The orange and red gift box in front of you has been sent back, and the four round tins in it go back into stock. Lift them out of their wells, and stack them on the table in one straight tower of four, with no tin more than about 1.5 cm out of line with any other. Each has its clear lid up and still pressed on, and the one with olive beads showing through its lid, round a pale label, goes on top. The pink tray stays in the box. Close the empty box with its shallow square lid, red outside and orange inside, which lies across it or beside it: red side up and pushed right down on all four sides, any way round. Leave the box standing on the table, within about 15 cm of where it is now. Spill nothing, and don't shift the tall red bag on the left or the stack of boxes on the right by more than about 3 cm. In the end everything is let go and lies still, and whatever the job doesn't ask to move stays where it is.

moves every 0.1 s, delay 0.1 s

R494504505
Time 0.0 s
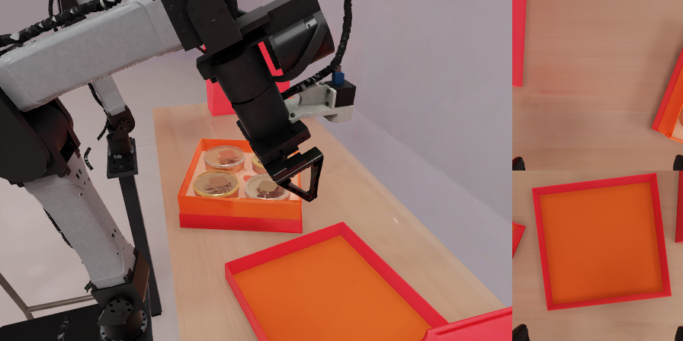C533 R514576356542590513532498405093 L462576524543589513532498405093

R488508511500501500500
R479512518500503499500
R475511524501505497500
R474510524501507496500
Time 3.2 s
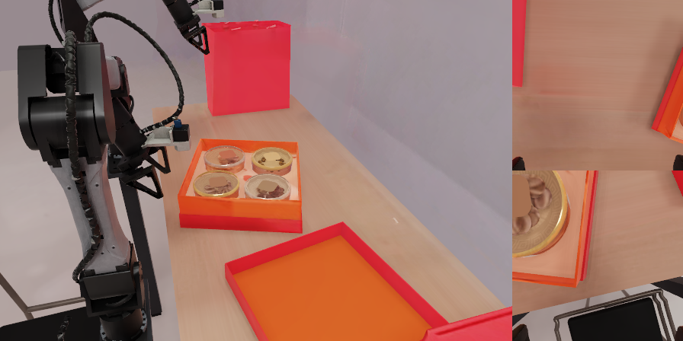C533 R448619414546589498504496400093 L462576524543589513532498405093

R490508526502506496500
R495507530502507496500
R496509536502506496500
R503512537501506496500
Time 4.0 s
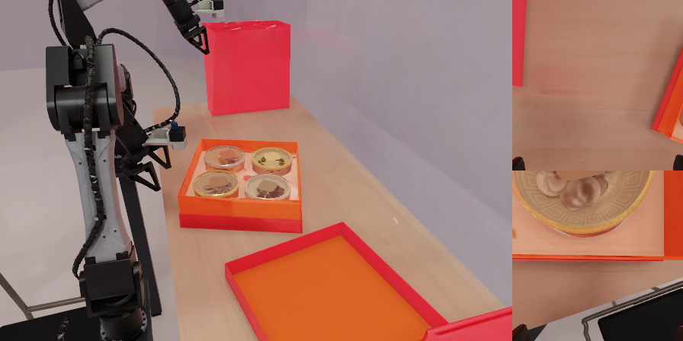C533 R446630435546589496493499400093 L462576524543589513532498405093

R512520508499500496500
R511521503498500496500
R511521500497499496500
R510520497497499495500
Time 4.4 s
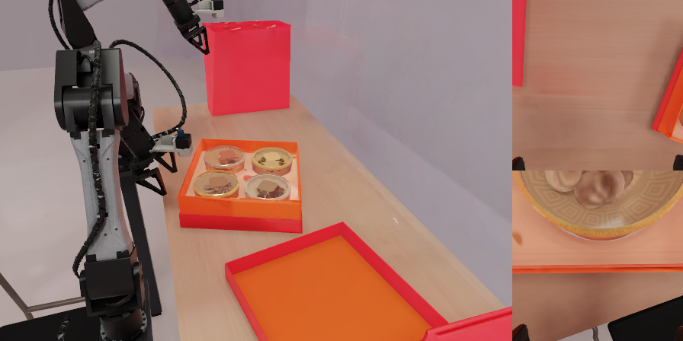C533 R447636437546589497492501400093 L462576524543589513532498405093

R509517497497499495500
R509513498497499495500
R509510497497499495500
R510509496497499495500
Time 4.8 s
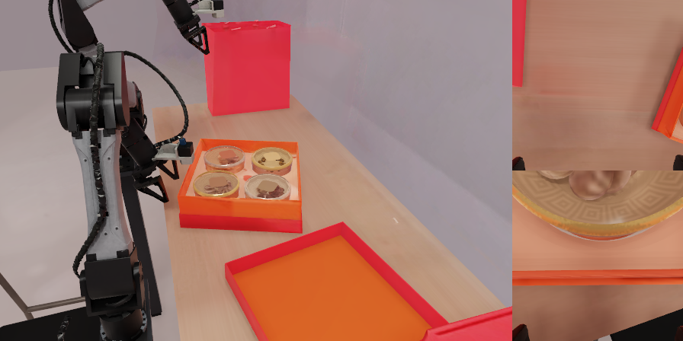C533 R448640437546589497492501400093 L462576524543589513532498405093

R510510495496499495500
R510511495496499495500
R509510495496499495500
R509507494496499495500
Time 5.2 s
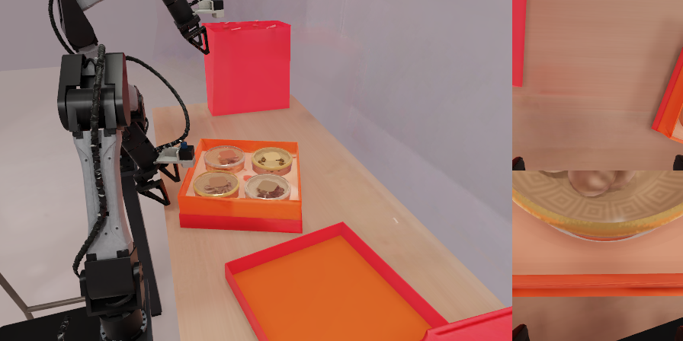C533 R448643437546589497492501400093 L462576524543589513532498405093

R509504495496499495500
R509503495496499495500
R509502494496499495500
R509502494495499495500
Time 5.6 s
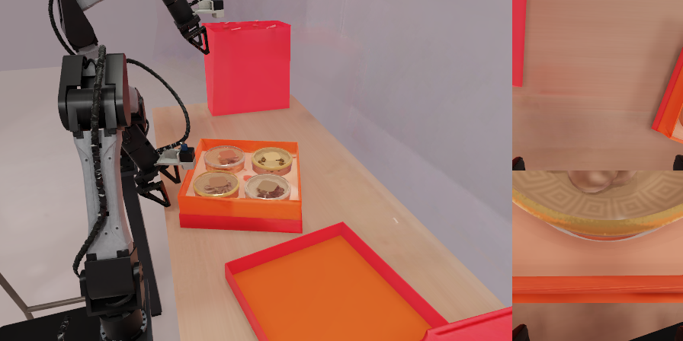C533 R448643437546589498492502400093 L462576524543589513532498405093

R509502493495499495500
R508502493495499495500
R508502493495499495500
R508502493495499495500
R508502493495499495500
R508502493495499495500
R507501494496499496500
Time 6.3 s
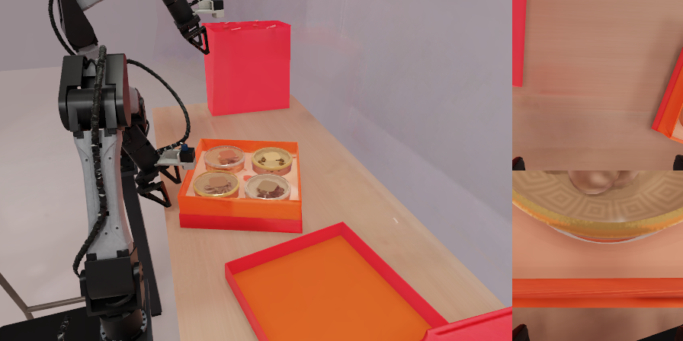C533 R449644437547588497492501400093 L462576524543589513532498405093

R506500495497499497500
R504499496
R503499496
R502499497
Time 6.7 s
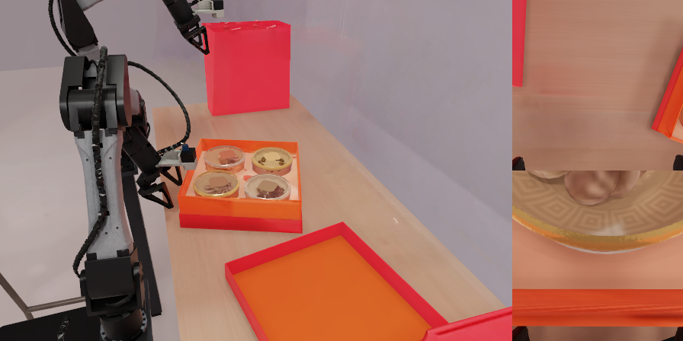C533 R450644436549587496493499400093 L462576524543589513532498405093

R501499498
R501499498
R501499498
R501499498
R501499498
R501499498
R501499498
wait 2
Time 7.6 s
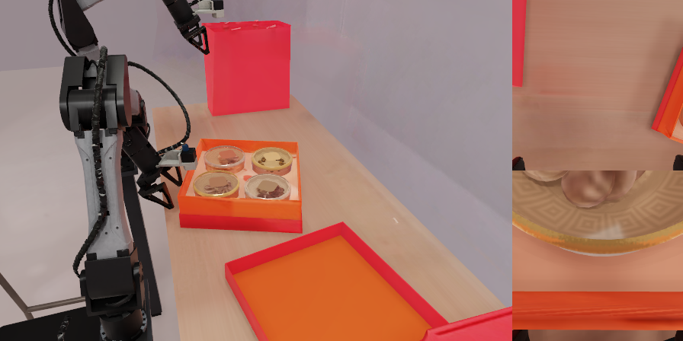C533 R450644436549587495493498400093 L462576524543589513532498405093

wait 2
R503500500
R505501500
R512501499
R517502499501499499500
R522499499501498498500
